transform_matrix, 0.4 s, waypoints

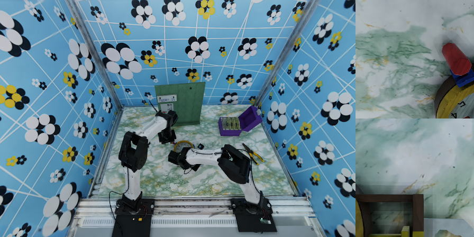R 248 -34 25, 45 -38 -80, -65 -76 0, 15. L 341 141 82, -1 -1 -100, 25 -97 0, 33. Camera -129 66 893, 64 1 -77, 0 -100 -2
right matrix: 0.614 -0.648 0.452 0.248 -0.521 -0.762 -0.385 -0.034 0.593 0.001 -0.805 0.025; gripper: 0.015
left matrix: 0.969 0.248 -0.009 0.341 0.248 -0.969 -0.007 0.141 -0.011 0.004 -1.000 0.082; gripper: 0.033

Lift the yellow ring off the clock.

right matrix: 0.615 -0.647 0.451 0.248 -0.521 -0.762 -0.384 -0.034 0.592 0.001 -0.806 0.025; gripper: 0.000
left matrix: 0.995 -0.096 0.012 0.333 -0.096 -0.995 -0.011 0.105 0.013 0.010 -1.000 0.085; gripper: 0.029
